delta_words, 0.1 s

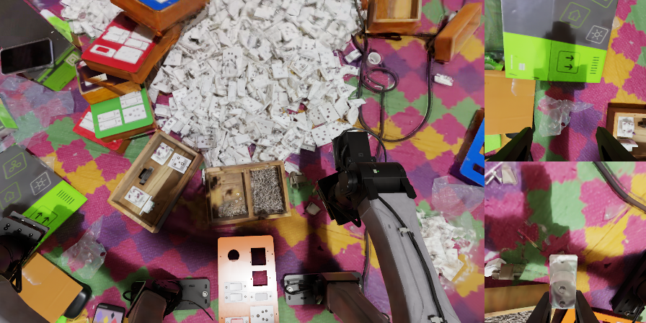R 215 652 66, 8 100 -3, 38 -6 -92, 24. L -440 568 -17, -36 91 19, 47 0 88, 65. Camera 769, 0 97 25, 100 0 0

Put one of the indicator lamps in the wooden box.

R left 43 up 8 tipnear 1 ccw 13 tipleft 2 close 24 L right 0 close 1
